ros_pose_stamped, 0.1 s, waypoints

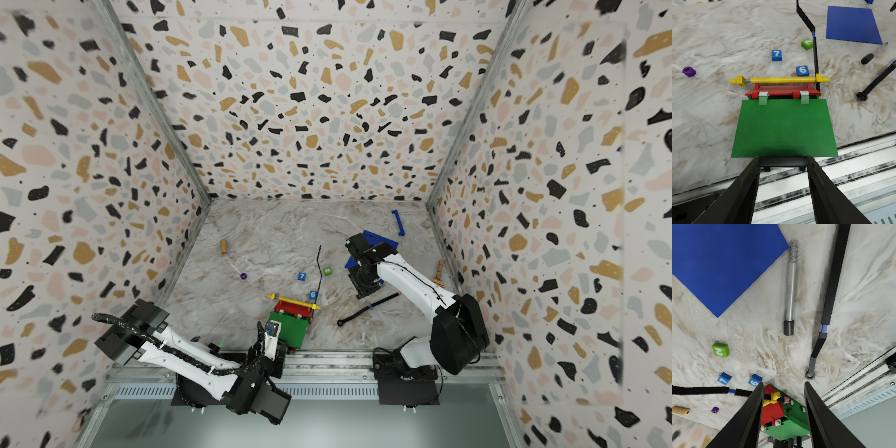R 220 -158 112, 9 11 -99, -87 -47 -14, 41. L 50 95 90, 74 -19 -64, -24 -97 1, 47. Camera -133 -52 872, 64 -3 -76, 0 -100 4
right_pose: {position: {x: 0.2202, y: -0.1578, z: 0.1120}, orientation: {x: -0.858, y: 0.509, z: -0.012, w: 0.072}}
right_gripper: {position: 0.0410}
left_pose: {position: {x: 0.0496, y: 0.0953, z: 0.0904}, orientation: {x: 0.899, y: -0.108, z: 0.420, w: 0.053}}
left_gripper: {position: 0.0475}

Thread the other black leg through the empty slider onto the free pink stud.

right_pose: {position: {x: 0.2070, y: -0.1976, z: 0.0911}, orientation: {x: -0.852, y: 0.521, z: -0.045, w: 0.010}}
right_gripper: {position: 0.0417}
left_pose: {position: {x: 0.0496, y: 0.0956, z: 0.0904}, orientation: {x: 0.899, y: -0.107, z: 0.422, w: 0.057}}
left_gripper: {position: 0.0028}
